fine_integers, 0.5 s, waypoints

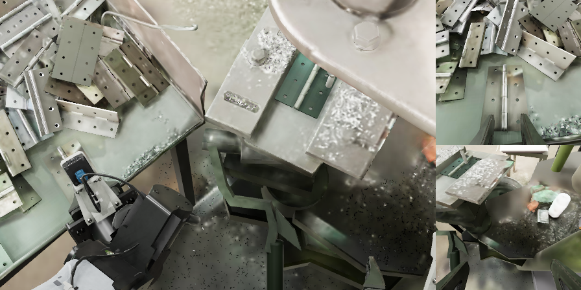R 187 -171 694, 83 3 -56, 4 -100 1, 92. L 265 251 532, 62 61 -50, 69 -73 -4, 30. Camera 62 27 1297, 37 6 -93, 16 -99 0
18687,-17115,69428,-27677,-700,-14697,9220,26499,25122,53167,-22574,-8693,-12859,2998

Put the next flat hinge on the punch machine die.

18695,-17112,69448,-27668,-690,-14704,9220,26481,25365,52838,-22507,-8662,-13059,3044
